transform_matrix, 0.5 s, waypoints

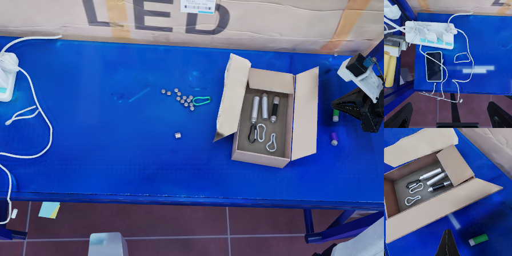R 349 -378 119, 30 61 -74, 82 -56 -12, 0. L 274 353 296, 44 0 -90, 0 -100 0, 95. Camera 0 -1 853, 37 -9 -92, -3 -100 8
right matrix: 0.487 0.820 0.302 0.349 0.565 -0.559 0.607 -0.378 0.666 -0.125 -0.735 0.119; gripper: 0.000
left matrix: 0.897 0.005 0.442 0.274 0.003 -1.000 0.004 0.353 0.442 -0.002 -0.897 0.296; gripper: 0.095

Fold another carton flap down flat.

right matrix: 0.480 0.816 0.323 0.349 0.521 -0.561 0.643 -0.359 0.706 -0.140 -0.695 0.078
left matrix: 0.897 0.005 0.442 0.274 0.004 -1.000 0.004 0.353 0.442 -0.002 -0.897 0.296
